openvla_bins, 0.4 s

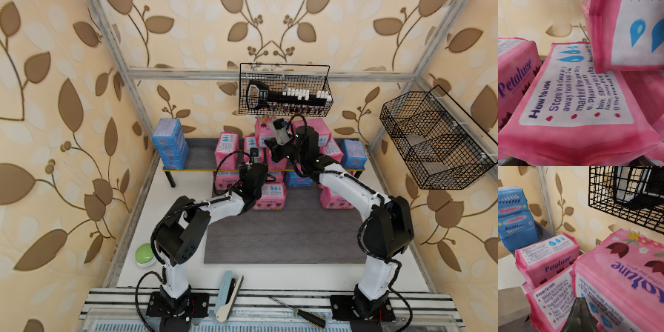R 68 -90 845, -68 -35 64, 71 -54 46, 0. L 19 -12 912, 2 -58 82, 100 2 -2, 66. Camera 882, 0 -64 -77

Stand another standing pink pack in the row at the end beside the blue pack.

128 128 128 128 128 128 0 125 153 108 128 128 128 71
